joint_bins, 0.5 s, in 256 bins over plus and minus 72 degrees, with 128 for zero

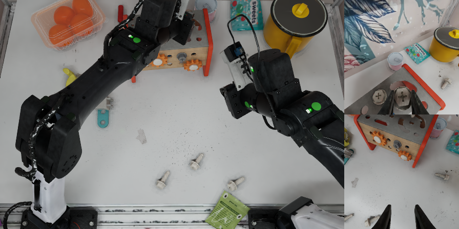R joints 30 73 68 -45 -1 0, 303 -133 228, 54 34 -77, 51 -86 -2, 32. L joints -33 119 103 -12 0 1, 515 -36 229, 72 -49 -49, -56 -83 -1, 22. Camera 12 10 876, 33 -1 -94, 0 -100 1

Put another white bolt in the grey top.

128 128 128 128 128 128 88 128 128 127 129 128 128 0
